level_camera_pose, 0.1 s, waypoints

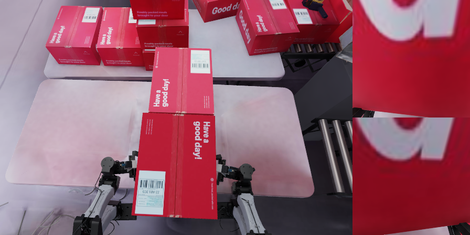R 146 1013 207, -98 0 20, 20 -12 97, 95. L -128 1012 217, 99 1 10, 10 13 -99, 95. Camera 1248, 1 91 42, 100 -1 0
R537753302402500520520488597095 L468753304599501510510513401095

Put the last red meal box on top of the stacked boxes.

R536742303402497521521476595094 L468742305599498512512522403095
